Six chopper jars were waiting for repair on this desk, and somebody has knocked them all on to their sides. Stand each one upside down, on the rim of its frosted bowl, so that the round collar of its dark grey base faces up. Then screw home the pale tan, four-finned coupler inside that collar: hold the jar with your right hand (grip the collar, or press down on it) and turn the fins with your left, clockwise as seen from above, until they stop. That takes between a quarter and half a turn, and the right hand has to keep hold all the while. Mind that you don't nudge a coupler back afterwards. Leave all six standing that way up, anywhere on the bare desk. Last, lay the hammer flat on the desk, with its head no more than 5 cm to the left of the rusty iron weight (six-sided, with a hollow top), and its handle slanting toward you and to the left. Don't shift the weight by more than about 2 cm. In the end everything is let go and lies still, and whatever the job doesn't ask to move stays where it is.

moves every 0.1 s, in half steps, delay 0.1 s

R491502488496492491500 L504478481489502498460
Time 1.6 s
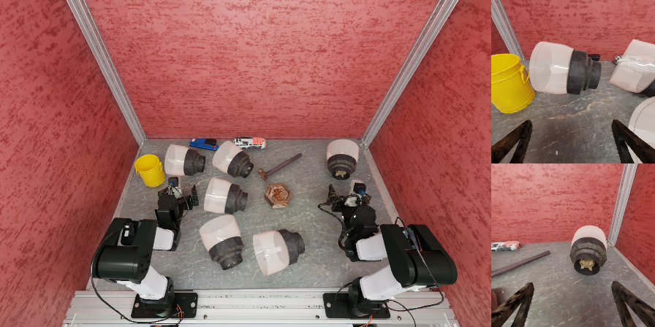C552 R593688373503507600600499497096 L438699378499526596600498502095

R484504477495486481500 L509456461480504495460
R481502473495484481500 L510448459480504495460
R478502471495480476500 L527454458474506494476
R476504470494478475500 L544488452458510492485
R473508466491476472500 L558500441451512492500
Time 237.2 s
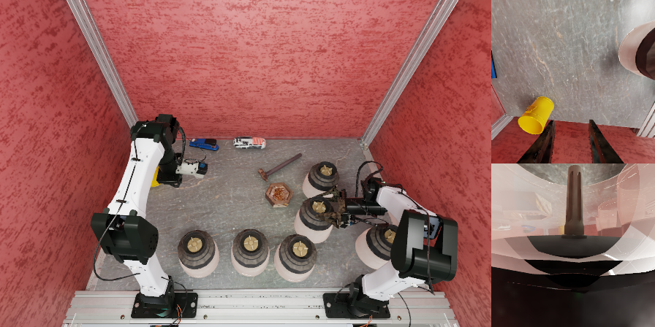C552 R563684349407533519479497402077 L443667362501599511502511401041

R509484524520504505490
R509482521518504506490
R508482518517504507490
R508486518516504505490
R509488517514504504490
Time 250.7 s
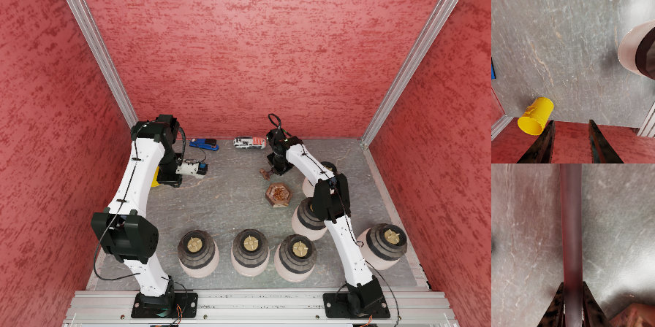C552 R537712413499594535559529425021 L443667362501599511501511401041

R492396502516502509490
R494404503516502509490
R488400512522502510490
R486398520523500511490
R485398521525500512490
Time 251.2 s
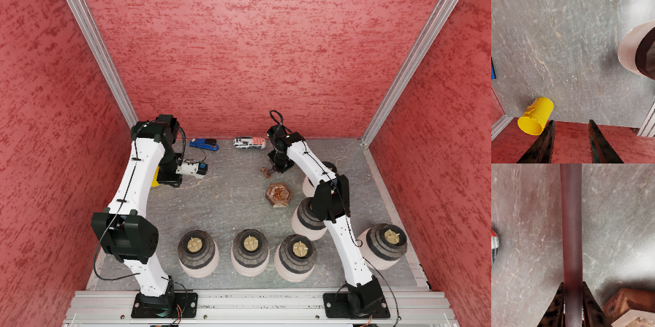C552 R537710411500595532559526424021 L443667362501599511501511401041

R485400521523500511490
R489412515520500509490
R491426511517500507490
R495450504510500506490
R496476502505500503490
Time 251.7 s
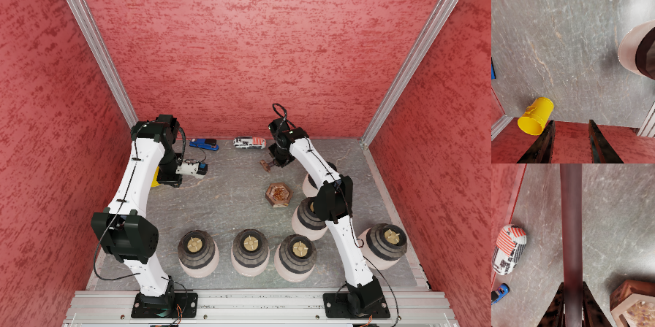C552 R536699414497591541558535426021 L443667362501599511501511401041

hold
R497516501
R499518502
R499518502
R499518502
R499516502
R499516502
R499516502
R498518499
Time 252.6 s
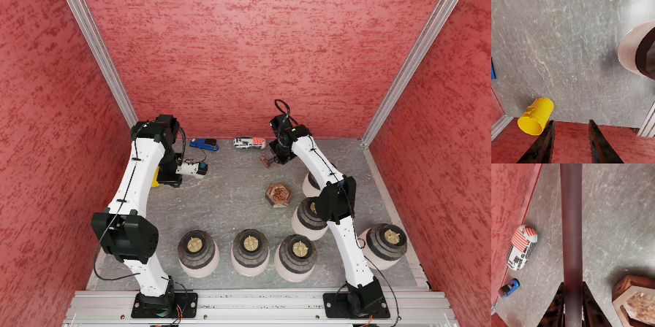C552 R536694414495590543557538427021 L443667362501599511501511401041

R499520497
R499518497
R501512498
R501506498
R501506498
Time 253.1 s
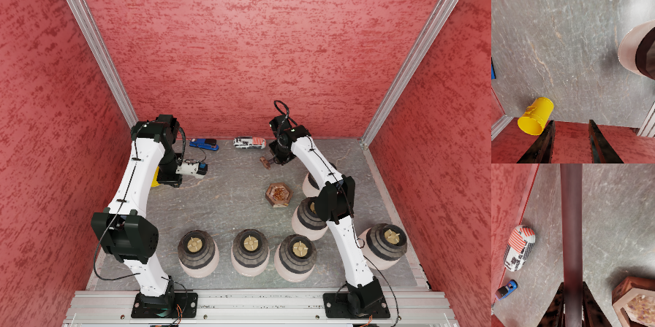C552 R536696414496590543557537427021 L443667362501599511501511401041

R501506498
R501506498
R499506497
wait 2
R500496500
R500496500
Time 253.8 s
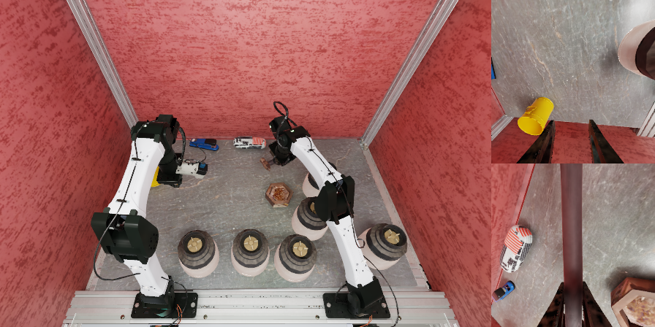C552 R536698414496591542558536427021 L443667362501599511501511401041

R500496500
R500496500
R500494500
R500494500
R493478492503490499490
R486462485505478496490
R477452475507464492490
R468434467511452493490
R461420463516444493490
R459410467519440495490
R459410476523440497490
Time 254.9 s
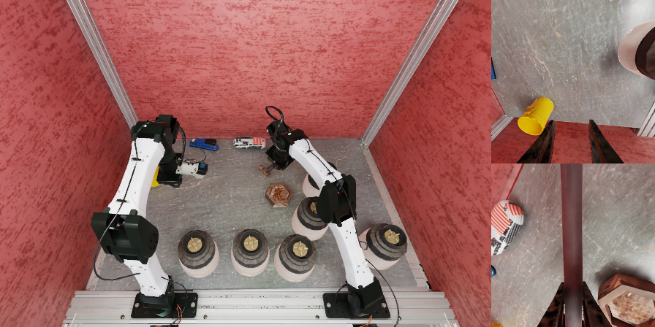C552 R533699408493592537574530440021 L443667362501599511501511401041

R462420478521440496490
R465434477519440495490
R466442475517438494490
R467446474517438494490
R464444474517438494490
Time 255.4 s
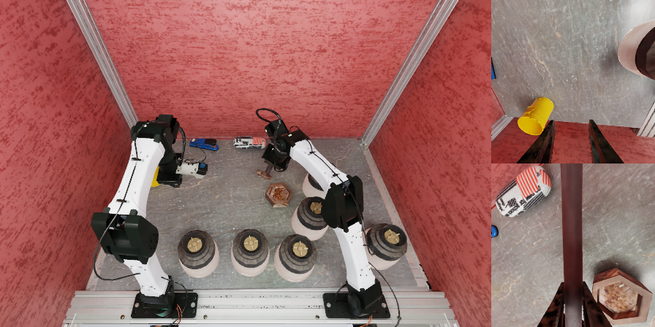C552 R527693403484591538591529470021 L443667362501599511501511401041

R464440474519438495490
R463440476519438495490
R462442473519436495490
R463444472519436495490
R464448470518436497490
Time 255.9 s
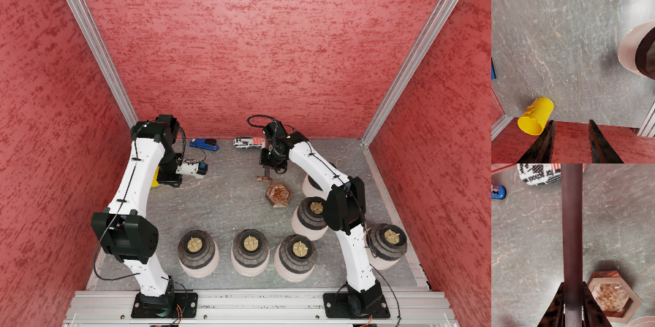C552 R522692398477591535597524504021 L443667362501599511501511401041

R465450468516438496490
R463450469518438497490
R463452469516438496490
R463452464516436496490
R464452463516436496490
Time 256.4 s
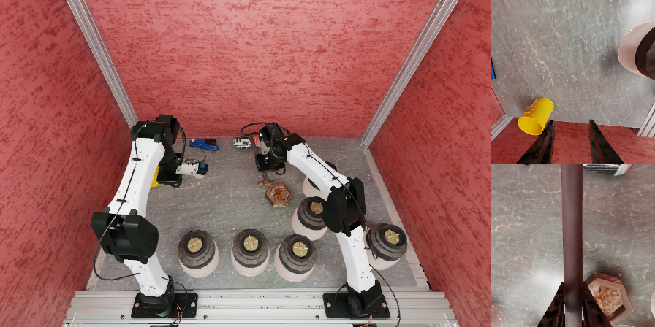C552 R517691394471591530591517537021 L443667362501599511501511401041

R465454461515436495490
R465454461514436496490
R465456461512436495490
R462458462514436496490
R462466462512436495490
